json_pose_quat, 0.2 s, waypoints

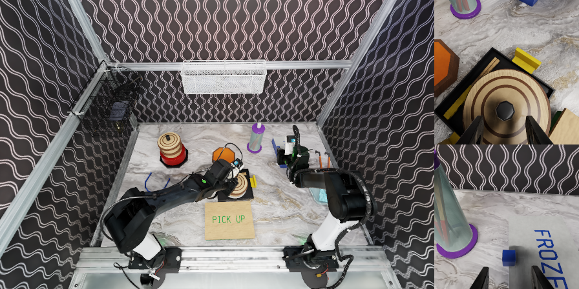R 465 -269 97, 92 9 -38, 10 -100 -1, 39. L 283 -10 110, 46 -52 -72, -75 -67 0, 41. Camera -124 53 879, 62 1 -78, 0 -100 -1
{"right": {"position": [0.465, -0.269, 0.097], "rotation": [0.029, -0.829, -0.039, -0.557], "gripper": 0.039}, "left": {"position": [0.283, -0.010, 0.110], "rotation": [0.153, 0.847, -0.379, 0.341], "gripper": 0.041}}

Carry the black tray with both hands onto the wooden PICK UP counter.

{"right": {"position": [0.466, -0.268, 0.097], "rotation": [0.031, -0.829, -0.038, -0.557], "gripper": 0.040}, "left": {"position": [0.278, -0.005, 0.149], "rotation": [0.159, 0.840, -0.378, 0.355], "gripper": 0.042}}
